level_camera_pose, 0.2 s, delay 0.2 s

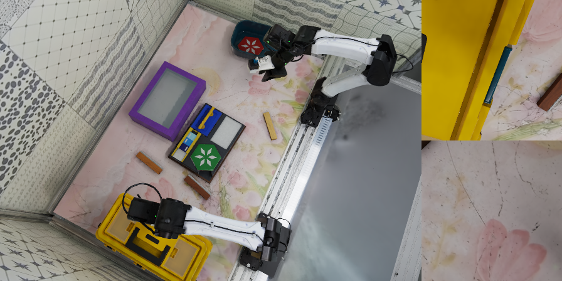R 205 1051 606, -41 91 -8, -25 -3 97, 28. L -126 952 56, -13 99 2, 15 0 99, 42. Camera 1189, 0 95 31, 100 0 0
R551763402459591492475497597028 L469738264487599502515500599042

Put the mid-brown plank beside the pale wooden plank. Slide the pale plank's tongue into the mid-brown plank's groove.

R555770390474591467422500563036 L458748287471595513536499593047
